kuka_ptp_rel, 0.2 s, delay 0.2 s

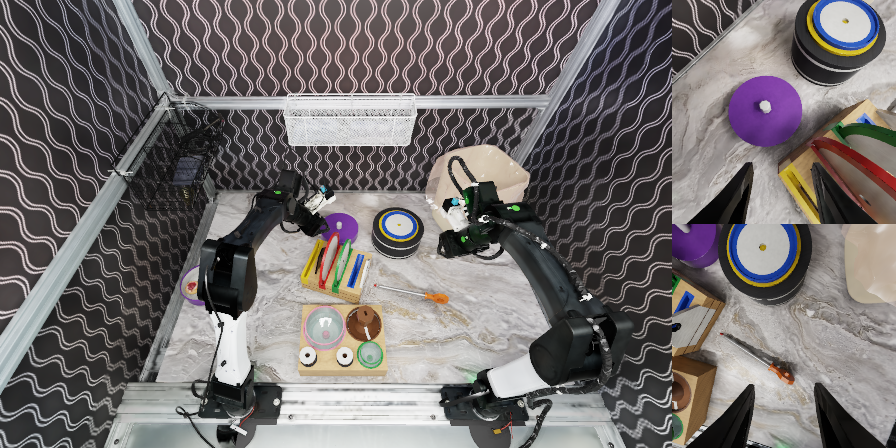R joints 9 87 85 -67 -6 -6, 332 -239 200, 34 16 -93, 27 -96 -7, 52. L joints -13 117 100 -43 27 33, 469 114 139, 32 -53 -78, -81 -58 6, 52. Camera -130 56 870, 63 1 -77, 1 -100 -1

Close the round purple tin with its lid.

R: GRIP(53.3)
L: PTP_REL {A1 -0.03, A2 1.73, A3 -0.49, A4 2.37, A5 0.21, A6 0.26}
L: GRIP(51.1)
